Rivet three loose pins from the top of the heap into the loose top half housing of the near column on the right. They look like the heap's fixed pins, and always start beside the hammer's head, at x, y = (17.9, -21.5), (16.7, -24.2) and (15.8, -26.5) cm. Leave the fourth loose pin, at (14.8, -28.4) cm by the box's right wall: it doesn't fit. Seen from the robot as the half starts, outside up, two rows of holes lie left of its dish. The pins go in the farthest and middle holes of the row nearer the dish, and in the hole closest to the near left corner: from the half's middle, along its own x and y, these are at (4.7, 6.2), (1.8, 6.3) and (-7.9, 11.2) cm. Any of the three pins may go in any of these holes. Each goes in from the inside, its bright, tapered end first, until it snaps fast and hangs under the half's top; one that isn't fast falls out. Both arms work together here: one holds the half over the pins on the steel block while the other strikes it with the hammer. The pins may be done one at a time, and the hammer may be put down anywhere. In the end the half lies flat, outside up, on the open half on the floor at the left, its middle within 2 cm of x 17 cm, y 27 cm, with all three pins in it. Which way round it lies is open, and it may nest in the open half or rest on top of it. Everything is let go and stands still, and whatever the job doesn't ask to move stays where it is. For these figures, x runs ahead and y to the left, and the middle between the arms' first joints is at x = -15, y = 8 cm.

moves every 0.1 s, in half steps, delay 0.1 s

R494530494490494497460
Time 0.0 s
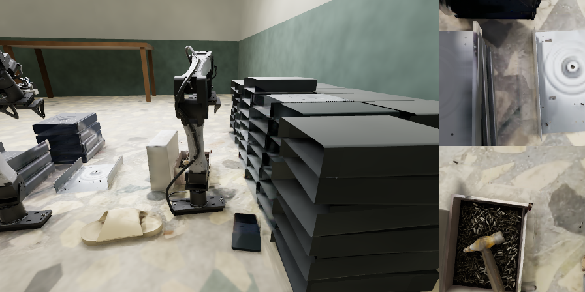C521 R483551492495589545600501509092 L307549467495588547599500511092

R487558491481486493460
R485562491481484493480
R483564489481480491500
R483568487479476490500
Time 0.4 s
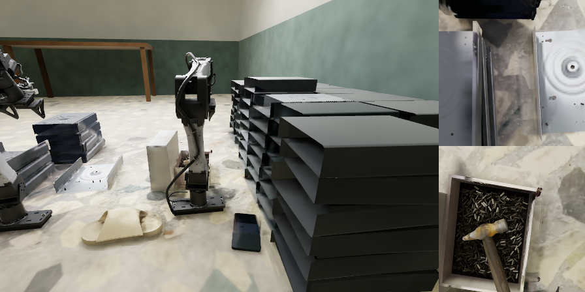C521 R481561489494594534599501515051 L307549467495588547599500511092

R485560487481478491500
R487562485481476489500
R486566479481474489500
R486558479481476489500
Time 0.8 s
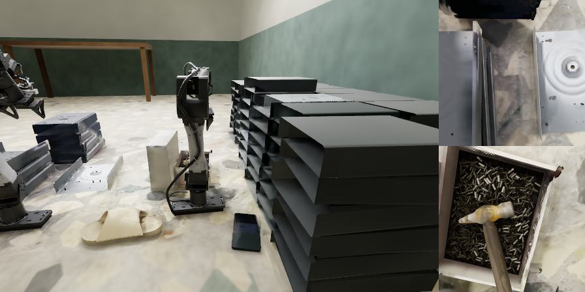C521 R478573485494598520597500525051 L307549467495588547599500511092

R488560475481476489500
R488564473481474489500
R490556475483476491500
R492550479485478493500
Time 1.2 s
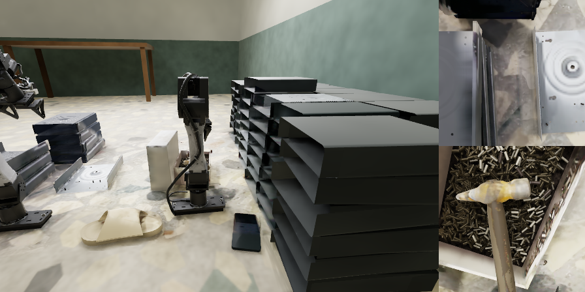C521 R476583480496600507593501536051 L307549467495588547599500511092

R495546482489482493500
R495544482490484495500
R495532486492486495500
R495526492496488496500
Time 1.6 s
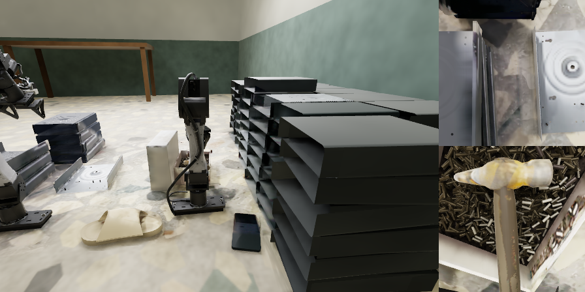C521 R475590476498600500591502541051 L307549467495588547599500511092

R498524496498490496500
R498522498498492498500
R498520498498492498500
R498518500500492498500
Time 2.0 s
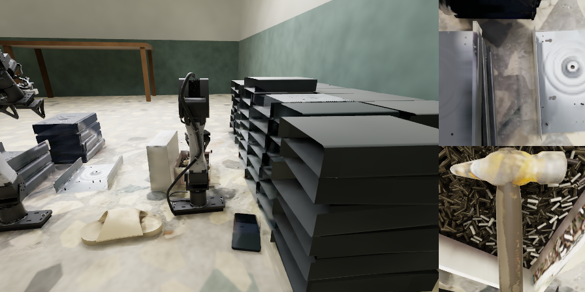C521 R475594475499600499590502543051 L307549467495588547599500511092

R496518498500492498500
R496518498500492498500
R496512500500494498500
R498506502500494498500
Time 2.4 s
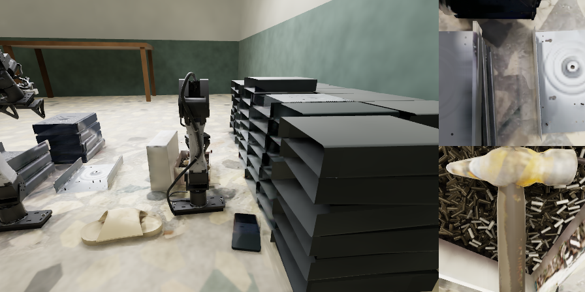C521 R475597474499600498590502544051 L307549467495588547599500511092

R498502504
R498502504
R498500504
R498500504
R498500504
hold
